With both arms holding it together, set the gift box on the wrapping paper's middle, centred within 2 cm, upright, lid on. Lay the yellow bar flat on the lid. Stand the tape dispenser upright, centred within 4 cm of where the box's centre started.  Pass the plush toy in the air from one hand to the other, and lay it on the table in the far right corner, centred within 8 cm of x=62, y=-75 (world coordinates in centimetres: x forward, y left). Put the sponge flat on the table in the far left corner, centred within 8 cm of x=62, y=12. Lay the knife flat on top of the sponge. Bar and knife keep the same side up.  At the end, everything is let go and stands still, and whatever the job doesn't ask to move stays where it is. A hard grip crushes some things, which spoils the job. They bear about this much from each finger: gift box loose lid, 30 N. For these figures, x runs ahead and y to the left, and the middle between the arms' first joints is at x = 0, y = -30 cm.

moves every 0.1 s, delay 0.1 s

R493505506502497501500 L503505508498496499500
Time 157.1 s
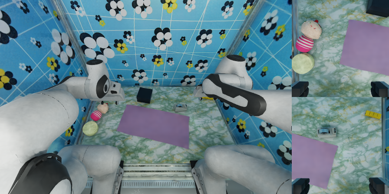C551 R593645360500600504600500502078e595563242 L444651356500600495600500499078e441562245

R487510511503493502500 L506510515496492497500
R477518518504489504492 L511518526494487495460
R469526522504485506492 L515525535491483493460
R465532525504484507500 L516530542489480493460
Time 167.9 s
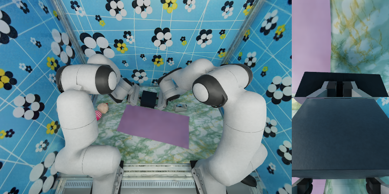C551 R521706399436576510516500599070e569577325 L490702403567574492511501599008e446576329

R489479444500493504500 L532499441
R489479444500493504500 L532498442502500501500
R489479444500493504500 L532498443502500501500
R489479443500493504500 L532498444502500501500
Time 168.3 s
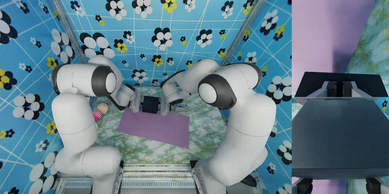C551 R525706386436577507512500599070e571572320 L493703389567574495506502600008e447571324

R488479442500493505500 L532497444502500501500
R488481442500492505500 L531496445502500500500
R488482442500492505500 L531495446502500500500
R487488446500492505500 L531498448
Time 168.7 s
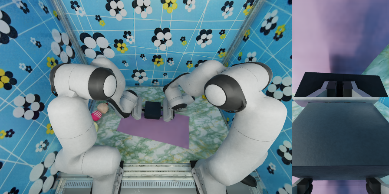C551 R529707374437577505508500600070e573569315 L497705376567574498501502600008e450568319

R486494450500493505500 L531501450502501500500
R483501459499494505500 L529507458
R481506467499494505500 L528511465502502499500
R479502477499495505500 L525507476502503499500
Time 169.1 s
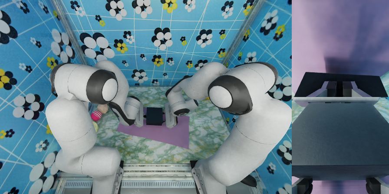C551 R532709363437577503504499600070e574567313 L500707363566575501497501600008e452567315

R477505484499496505500 L524511483501504499500
R476508488498497505500 L523514488501504499500
R477511490498498505500 L523517489501504498500
R477510491498498504500 L524516491501504498500
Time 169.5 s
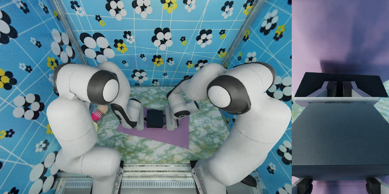C551 R532712359436577503502499600070e574568314 L500710360566575502496500600008e453567316

R476509494498498504500 L523516493500504499500
R476508497498498504500 L523514496501504499500
R476507498499498504500 L523514498501504499500
R476507499499498504500 L523514498501504498500
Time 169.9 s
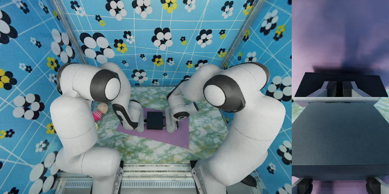C551 R532715358436577502502499600070e572570316 L500713358566575502496501600008e453569319

R477507498499498504500 L524515498501505498500
R477506499499498504500 L524514498501505498500
R477504499499498504500 L524511499501504498500
R477504499499498504500 L524509499501504498500
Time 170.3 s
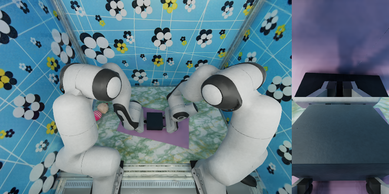C551 R532717358436576502502499600070e572571318 L500715358566575502496501600008e453570321

R477504499498498504500 L524508498501504498500
R477504499498498504500 L524508498501504498500
R477504499498498504500 L524508498501504498500
R477504499499498504500 L524508498500504498500
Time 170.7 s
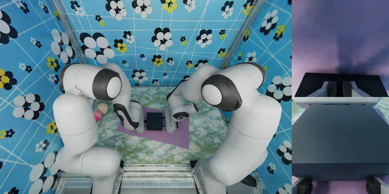C551 R532717358435576502502499600070e572571318 L500715358566575502496500600008e453571321

R477503499499498503500 L524508498500504498500
R477503499499498503500 L524508498500504498500
R487501499498498503500 L515505499500504498500
R497498499498498503500 L505502499500504498500
R510492500498499501500 L493497499500504498500
R523487500498499499500 L480491500500505498500
R527479501497501490500 L478477499500505499500
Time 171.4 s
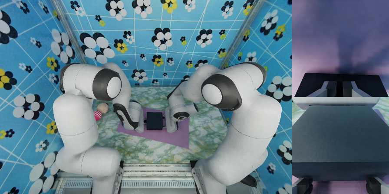C551 R533717358434576502502499600070e572570318 L500715358567574502497501600008e453570321

R528470501496503482500 L476464498500503501500
R525463498496505476500 L478453495501503502500
R520457495497505473500 L481446491502503502500
R518456492498505473500 L476446490503507503500
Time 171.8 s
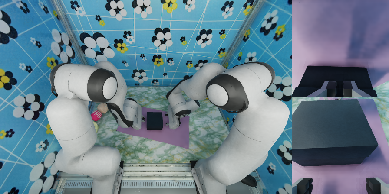C551 R540712363447585501505502600070e574567313 L496708361568573500499501600008e450566315

R518458491498505472500 L470450490505511504500
R523460493499506473500 L460462492507517506540
R529462496499507472500 L454473494508520507540
R539465502500507473500e534483461 L452485496509523507540
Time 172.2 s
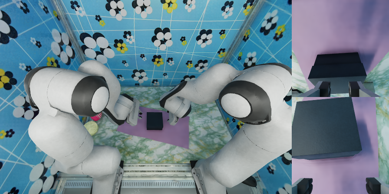C551 R543702364470595499510504599070e577562303 L490695361566575497510496599034e448560300

R545467508500507474500e534486467 L452492497509524507534
R550472512500507478484e531489474 L454497498510526507523
R556476515500507481484e527491481 L455498499510527507507
R558483519500506487495 L456497502511527506500
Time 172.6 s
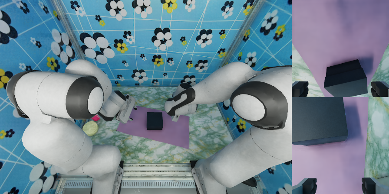C551 R551696368491600499515502599052e583559298 L477692362559580489532490594079e445558296

R552489520500504493508 L457496504511527506500
R545495521500502496500 L457495505511528505500
R541499521500500497500 L457495506511528506500
R540502522500499497500 L457495506511528506500
